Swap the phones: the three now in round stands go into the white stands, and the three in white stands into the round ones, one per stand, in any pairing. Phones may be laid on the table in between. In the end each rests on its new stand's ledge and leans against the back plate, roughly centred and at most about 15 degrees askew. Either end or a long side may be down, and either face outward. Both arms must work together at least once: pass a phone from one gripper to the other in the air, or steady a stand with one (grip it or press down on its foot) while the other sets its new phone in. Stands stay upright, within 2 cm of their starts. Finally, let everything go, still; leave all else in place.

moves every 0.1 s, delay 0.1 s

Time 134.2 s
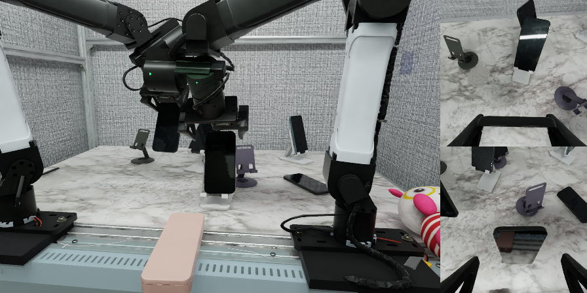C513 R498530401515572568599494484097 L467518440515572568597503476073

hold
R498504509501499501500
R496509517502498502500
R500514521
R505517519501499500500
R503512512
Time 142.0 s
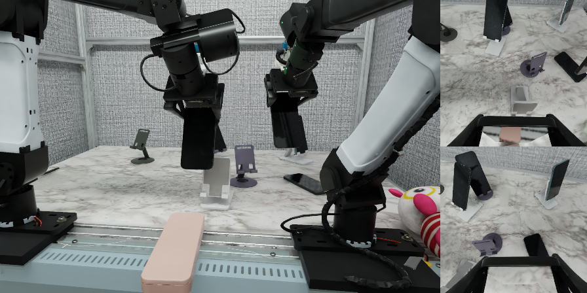C513 R540513430495566575599496510073 L491519400516569571598497480073

R487490508507493505490 L503503496509495505490
R490490507506495504490 L498501499508495505490
R493491506505497503490 L497500500507496506490
R497492504504499502490 L496500501507497506490
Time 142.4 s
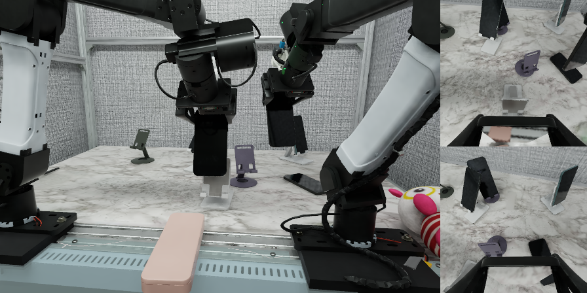C513 R536512432488563577599499516073 L496520397515566573599496484073

R499495503 L496500501507498507490
R501498501 L495501500507499507490
L495501500507499507490
L496501500507499507490
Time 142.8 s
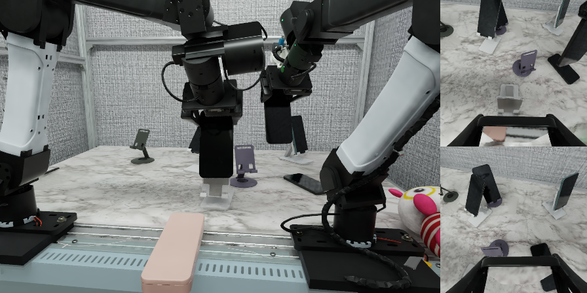C513 R536510433487561578599500517073 L498521396515565574599495484073

R502501499 L495500501507499507490
L493500503506499507490
L490499504506499508490
L489498505506499508490
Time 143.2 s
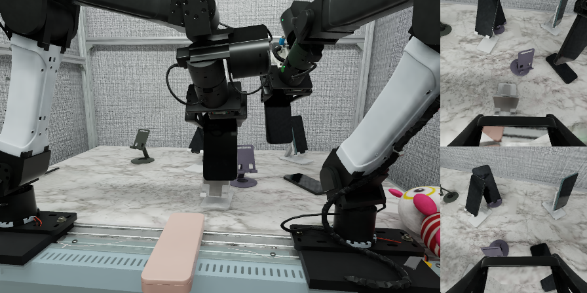C513 R536510433487561578599500517073 L500522395515565575599495485073

L489498505506499508490
L489499505506499508490
L490499504505499507490
L492499503504500505490
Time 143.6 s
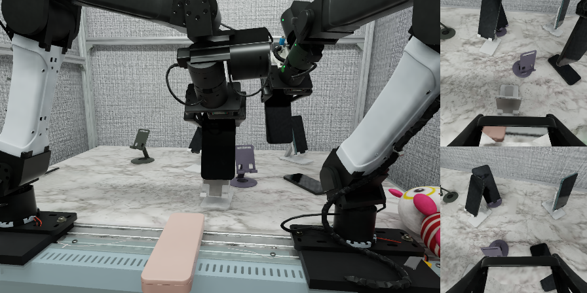C513 R536510433487561578599500517073 L498521396511563577599500485073

L495499501502500503490
L497499501
hold
hold
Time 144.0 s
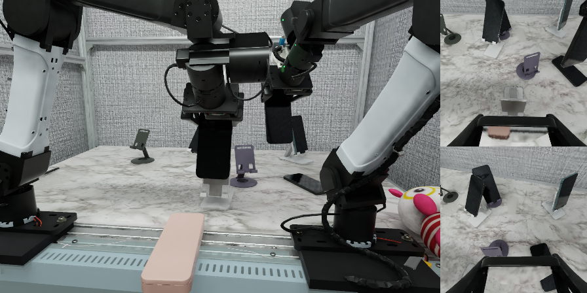C513 R536510433487561578599500517073 L497521396510562578599502485073

hold
hold
L506499507500504498490
L512497513500508496490
L510499522500508496490
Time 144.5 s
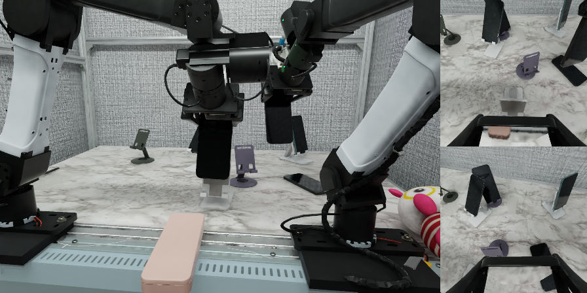C513 R536510432487561578599500517073 L499522397512561578598502483073

L506497529500506496490
L505498527499503495490
L507502522499503495490
L507508514498503496490
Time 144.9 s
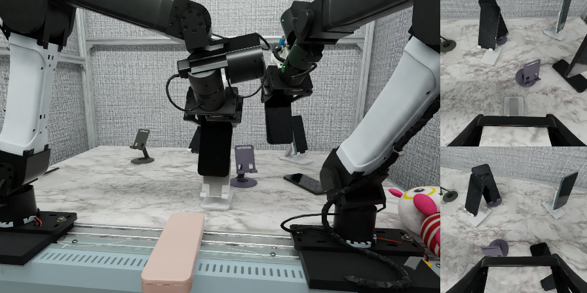C513 R536511432487561578599500517073 L498523406513560579598503481073

L506511510498502496490
L505511506497502496490
L504512503496502496490
L503513500496502497490
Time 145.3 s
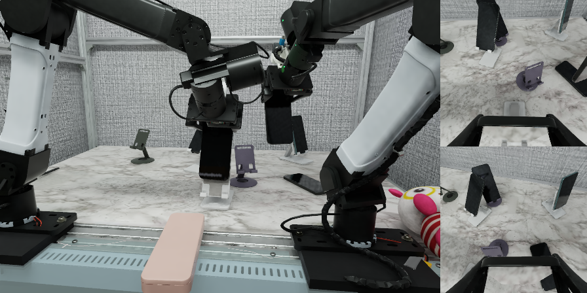C513 R536511432487561578599500517073 L499527409513560579598504481073

L503514499496502497490
L503515498496501497490
L503515497496501497490
L504512497496501497490
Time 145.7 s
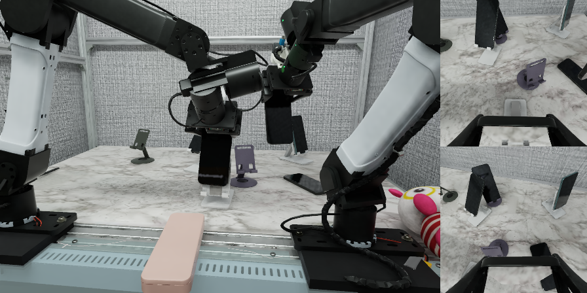C513 R536511432487561578599500517073 L498530409513560579598504481073

L504513496496501497490
L504514496496501497490
L503515495496501498490
L503515494495501498490
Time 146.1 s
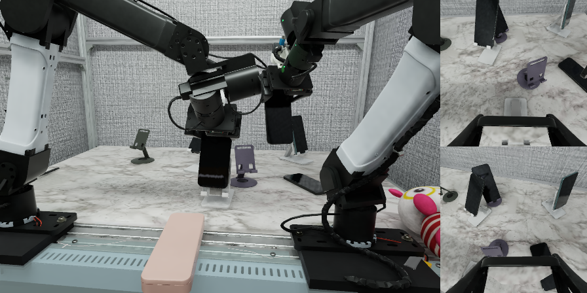C513 R536511432487561578599500517073 L498531409513560579598504481073

L503516493495501497490
L504515493495501498490
L504514493495501498490
L505512493494501498490
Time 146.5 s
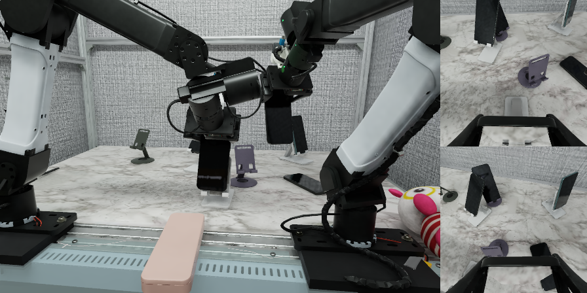C513 R536511432487561578599500517073 L497533409513560579598504481073

L504511494495501498490
L504511494495501498490
L504510495495501498490
L504511495495502499490
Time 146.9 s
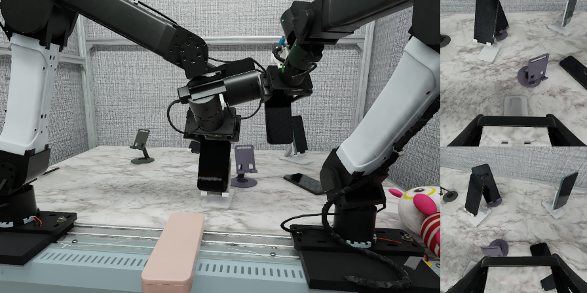C513 R536511432487561578599500517073 L498533408513561578598503481073

L504510496496501499490
L502508497497501499490
L502505498
L501501499
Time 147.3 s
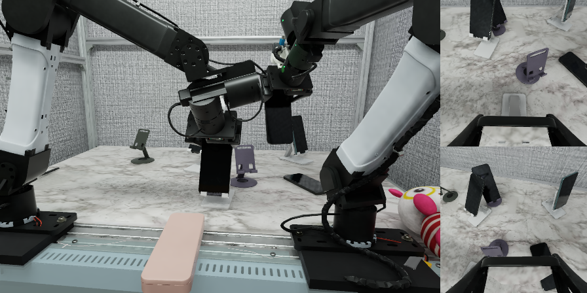C513 R536511432487561578599500517073 L498535407514563577598501480073

hold
hold
hold
hold
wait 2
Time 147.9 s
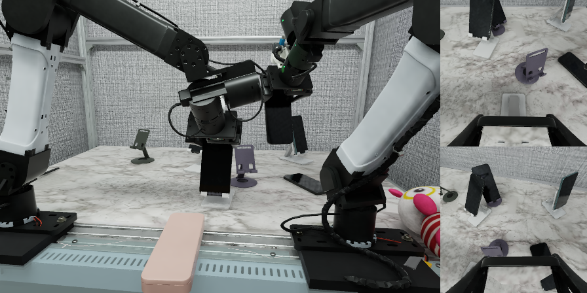C513 R536511432487561578599500517073 L499535407515563577598501480073

hold
L499501496
L498501493
L498501491
L497501489
L496501488
L495501488
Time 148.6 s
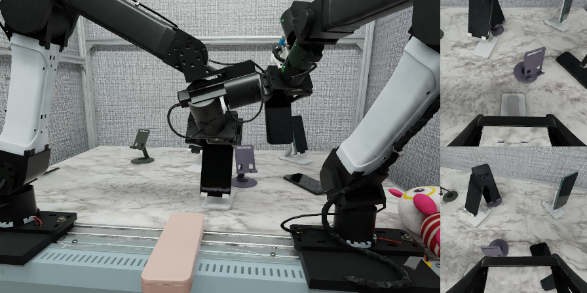C513 R536511432487561578599500517073 L499535405516562577598500479073

L494502491
L494502494
L494502496498499502490
L495502496498499502490
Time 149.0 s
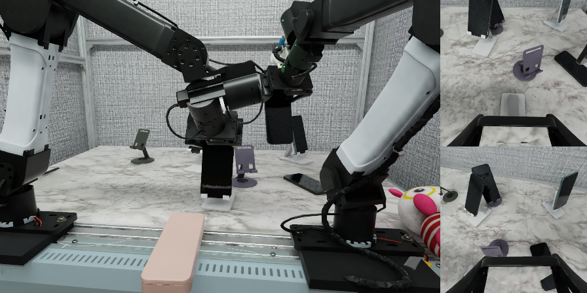C513 R536511432487561578599500517073 L499535404517561577598499479073

L495502496498500502490
L495502497498500503490
L495502497498500503490
L496502497
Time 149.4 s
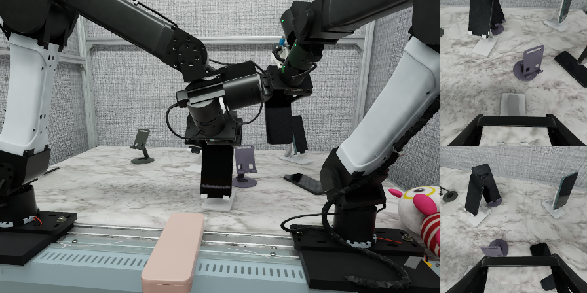C513 R536511432487561578599500517073 L499535404516562577598499480073

L497502497
L498501498
L499501499
hold
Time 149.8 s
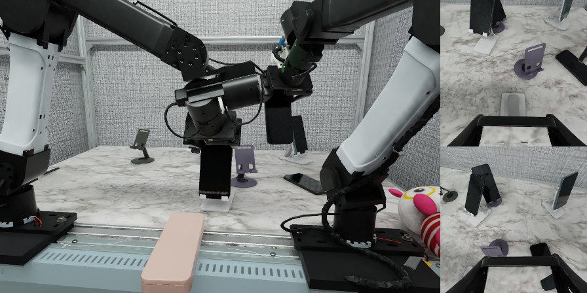C513 R536511432487561578599500517073 L498535403516563576598500480073

hold
hold
hold
hold
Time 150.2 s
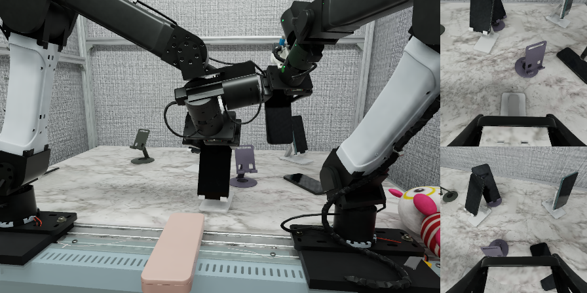C513 R536511432487561578599500517073 L498535403515564575598500480073

L501500502501500500526
L501499501501500500526
L501498502502500499518
L503497503503500498500
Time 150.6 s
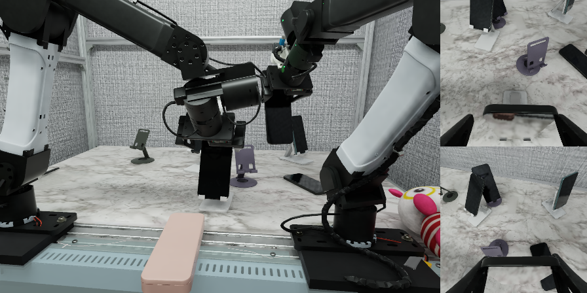C513 R536511432487561578599500517073 L497536402514565574598502480097

L497494498503498499500
L490493493503496501500
L491487484503497500500
L495480479503499499500
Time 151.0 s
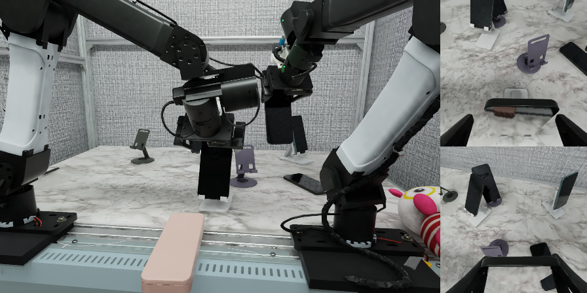C513 R536511432487561578599500517073 L495536399513566574598504479097

R497500501501502500490 L498476481502501498500
R494500503502504500490 L499475485502502498500
R482506501502503501490 L491475497501504499500
R469510499501500501490 L485474504499507499500
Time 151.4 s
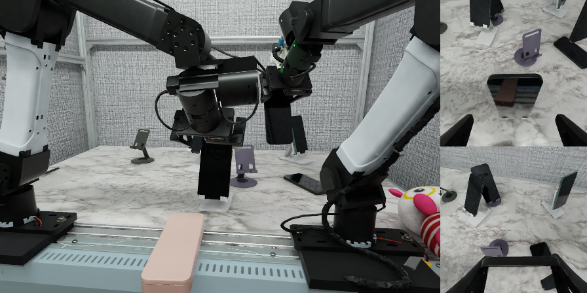C513 R534511432488561578599500516073 L496532392515566573597505475097

R464514499501498501490 L476470516497509499500
R464514500501499501490 L470470523495510499500
R476509503 L478477522496508499500
R481506503501502500490 L483483524496509499500
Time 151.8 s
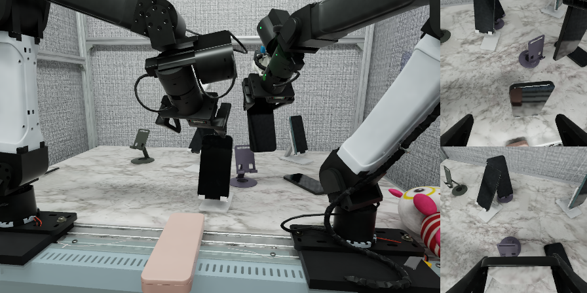C513 R521517429482563576597500523073 L486523399520569569595504468097

R485504503502502500490 L486488527496510500500
R486504503 L487490528495510500500
R490502503 L490486533496509498500
R496501504 L495486534496510497500
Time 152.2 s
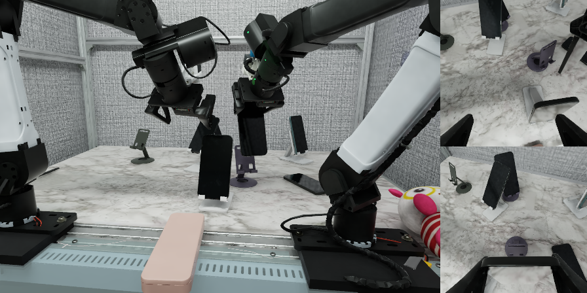C513 R517518429482562576597499524073 L480521410522574564592505462097

R499500504 L496489537496510497500
R499501503 L498491539497509497500
R499501503 L502492540497509496500
R499501503 L504492540498508495500
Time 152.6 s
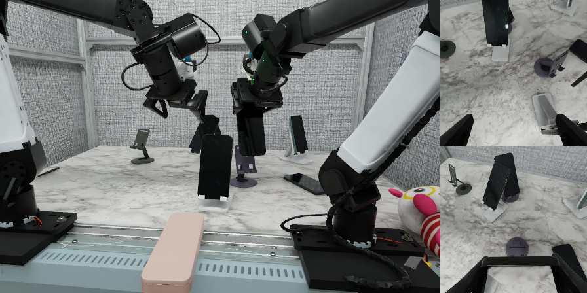C513 R517518430483562577597499522073 L477521421522578559591506459097

R499501503 L508491530499507495500
R499501502 L513491532500507495500
L516490537500506495500
L516488546500505494500
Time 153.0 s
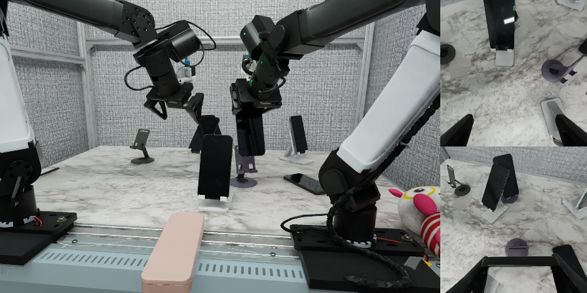C513 R517518430484561577598499521073 L475524431522581554589506455097

L514487538502503493500
L516488536502504493500
L516489538502503494500
L518489547502503494500
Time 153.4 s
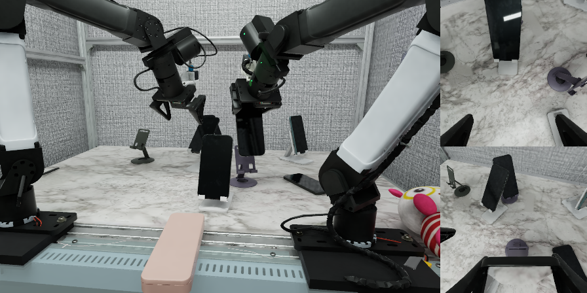C513 R517518430484561577598499521073 L477525442522583551589505454097

L514489539502501494500
L515490538502502494500
L518490539503503494500
L519491546502503495500
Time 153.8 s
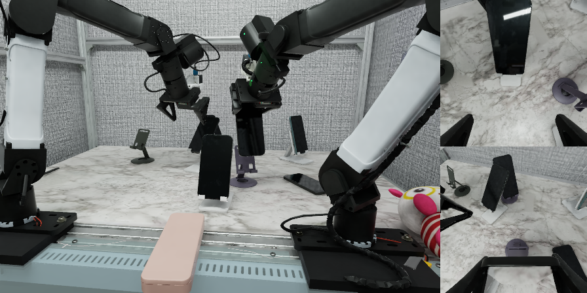C513 R517518430484561577598499521073 L480527453522585549588504453097

L513493536502501495500
L512493532502501496500
L512492527502502496500
L514489530503502495500
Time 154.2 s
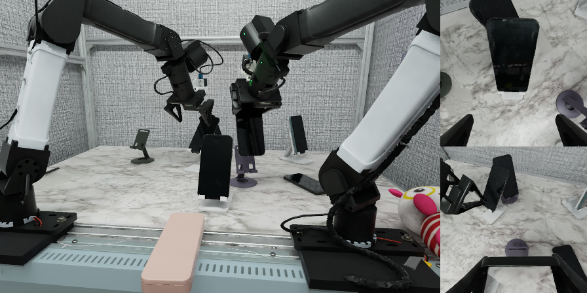C513 R517518430484561577598499521073 L482529463522586547588503453097

L511491528503501496500
L507492521502501496500
L508490518503501496500
L508489516503501495500
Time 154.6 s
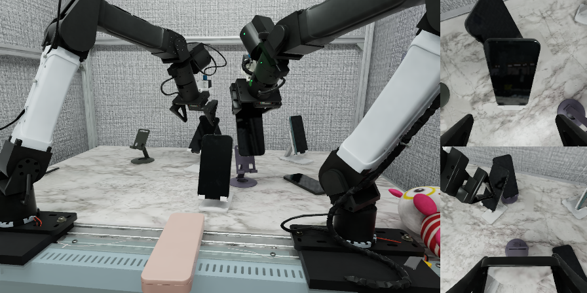C513 R517518430484561577598499521073 L484530469522586546588503452097

L508489517504500495500
L507489517504500495500
L507489517503500496500
L507489518503500496500
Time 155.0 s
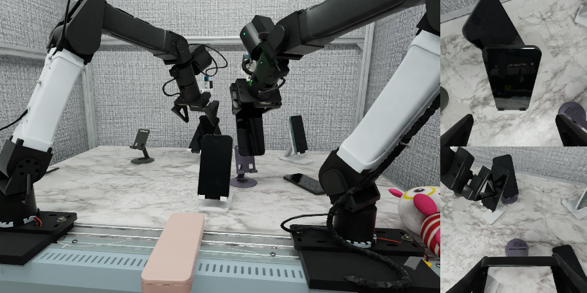C513 R517518430484561577598499521073 L485531471523586546587503451097

L507488516504500495500
L505489512503500496500
L504489509503500496500
L505488509504500495500
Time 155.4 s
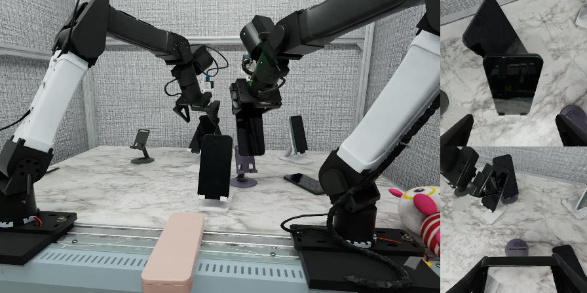C513 R517518430484561577598499521073 L486531473523586545587503451097

L504489509504499495500
L504489509504499495500
L504489509504499496500
L504490507503499496500
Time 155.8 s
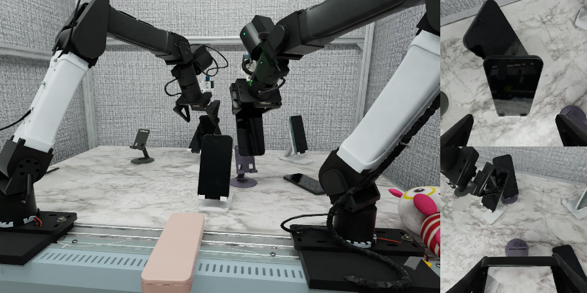C513 R517518430484561577598499521073 L486531474524586546587502451097

L504491505503500497500
L503493503502500498500
L502496502
L501497501
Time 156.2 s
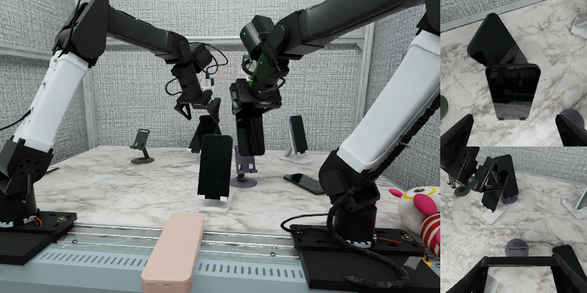C513 R517518430484561577598499521073 L487529475526584548587501451097

L500498500
hold
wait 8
R497496508501499501490 L504507509501500499500
R493493517503498502490 L509512519503500497500
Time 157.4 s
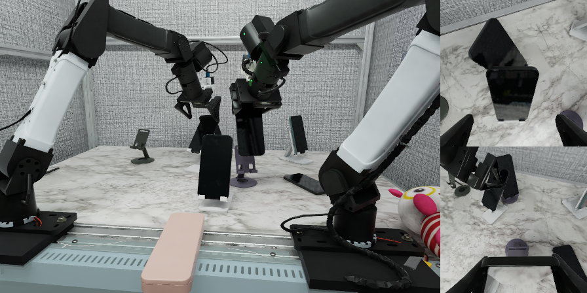C513 R517518430484562577598499521073 L487528476526584548587501451098

R492494525504499502490 L511521525503500498500
R492491531505500503490 L512529527501500499500
R492488532507500504490 L510523520
R492486531507500504490 L508513514
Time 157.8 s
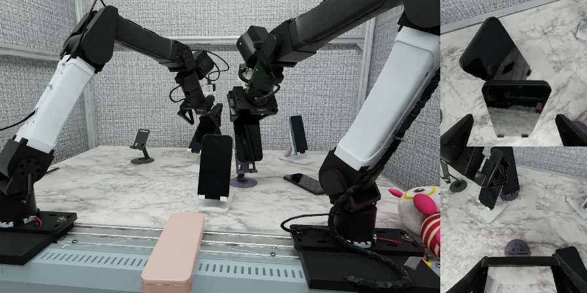C513 R516525437485565575598499521073 L489537482525584548588501453098

R493487526508500504490 L506502508
R494489522507500504490 L506496507503501498500
R495492516507500503490 L505497506502501498496
R497496512505500502490 L505499505
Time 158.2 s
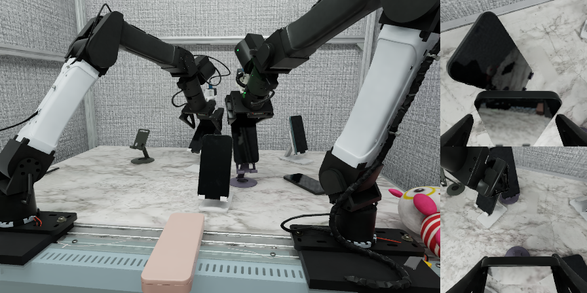C513 R514526441484563576598500521073 L490537483526583549588500453095

R499502508504500501490 L504499505502501499494
R501507504 L504500505
R502511502501500500490 L504501504501501500495
R502509502 L502502503
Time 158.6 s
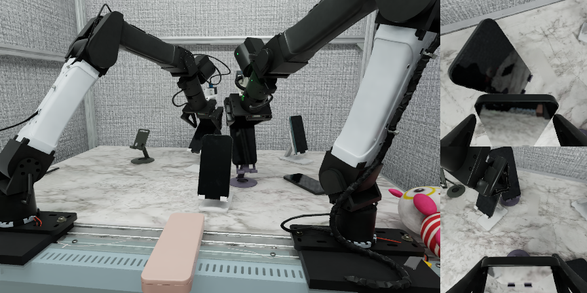C513 R514529441484563576598499522073 L491536484527582550588500452090

R501506503 L501502501500500500486
R501505503 L500502500500500500486
R501504501 L500501500500500500486
R501503500 L499501499500500500486
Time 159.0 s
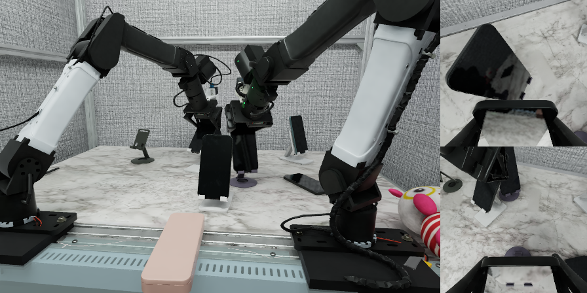C513 R515532440484564575598499522073 L491537485527582550588500452073

R501501500502500501490 L500501499500500500486
R502501499500501500490 L500501499500500500493
R502502498 L500501499500500500493
R502501498 L500501499500500500493
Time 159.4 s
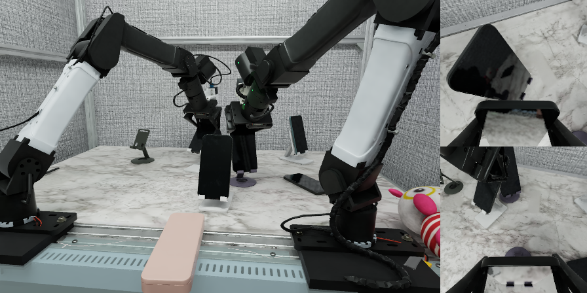C513 R514532441483562577598500522073 L491537485527582550588500452073

R503502499 L501498501
R503501499 L502495502
R503502499 L502493504501500499490
R503501499 L503490505
R503501499 L503489505502500499490
R502502499 L503487506
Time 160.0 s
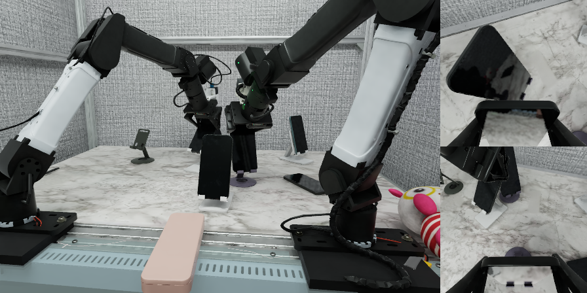C513 R514532441483562577598500522073 L492537485527582550588500452073

R502501499 L503485507503500499490
R502502498 L503485506503500498490
R502501499 L502486505503500498490
R502501499 L501487504503500499490
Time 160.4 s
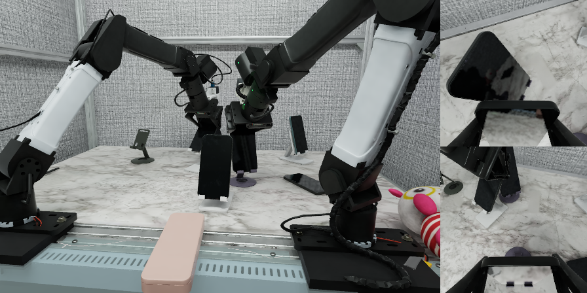C513 R514532441483562577598500521073 L492536486527582551588500452073

R502501499 L501487504503500499490
R501501499 L501487504503500499490
L501487504503499498490
L501487504502499498490
L501488504
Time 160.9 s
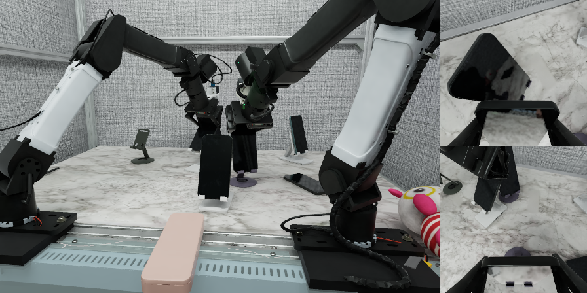C513 R515532441484562577598500521073 L492535486528581551587500452073

L500491503
L499498501
L497503499
L498503499
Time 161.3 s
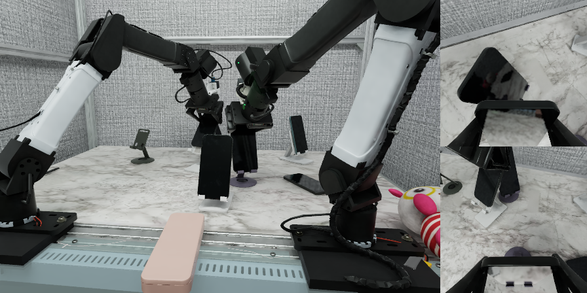C513 R515532441484562577598500521073 L493532487529580553588500452073

L498503499
L499502499
hold
L499502500
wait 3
R500501499499499500526 L500497501501500501490
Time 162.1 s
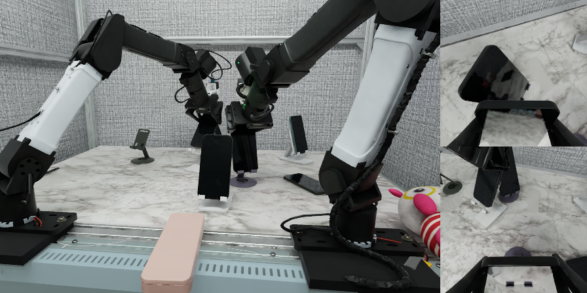C513 R515532441484562577598500521073 L493532487529580552588500452073

R500501499500499500526 L501493503
R499499500500499500518 L502484505503501499490
R497495502 L505476506505501498490
R502497494500500500500 L502473505506502497490
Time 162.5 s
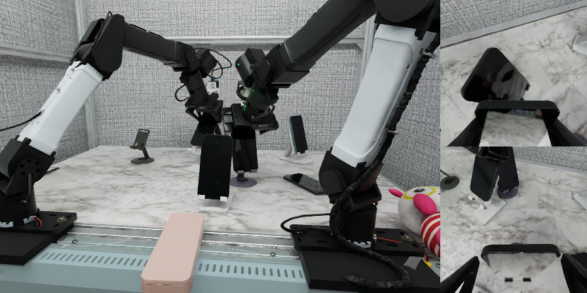C513 R515534439485565575598499521097 L493530488529580553588500452073

R506499485498501499500 L498471504507503497490
R507491476499500499500 L485474503506504497490
R506486470499499500500 L474472502507505496490
R503486474499498500500 L463470500507506496490
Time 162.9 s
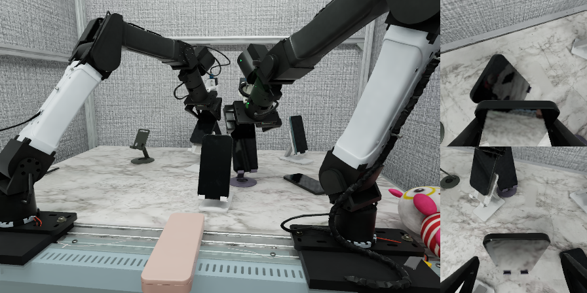C513 R517530434485564575598498522097 L489530488529580553588500452073

R502489482499498500500 L461466500508506495490
R500493488498498500500 L464465500509506494490
R498489495499497501500 L466470498509507495490
R495482501500496502500 L467475496509508495490
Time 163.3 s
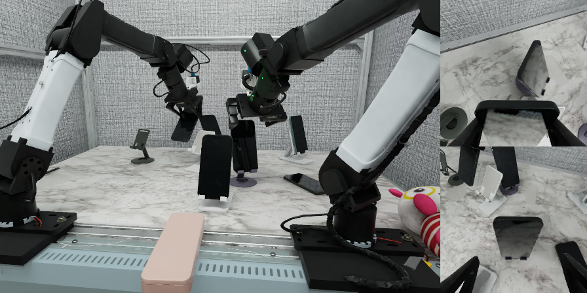C513 R518528429484566574597497523097 L472527489529579555588500452073

R492475507502495503500 L466478496509508495490
R491477507502495503500 L479478498509508495490
R491480512502495503500 L479476499509507495490
R491484515501494502500 L478476498509507495490
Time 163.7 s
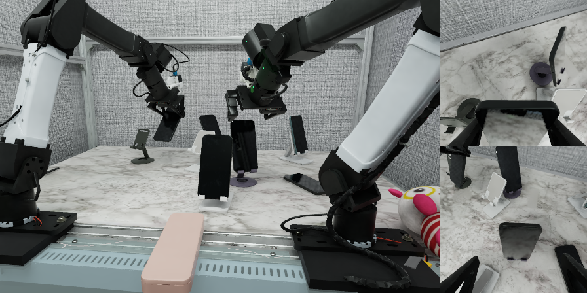C513 R517522430480564574596499527097 L459526489531577556588500452073

R489482520501494502500 L471479495509507496490
R489483517501494502500 L475479496508506496490
R487483521502493502500 L474479497509505496490
R486485526501492502500 L474479497510506495490
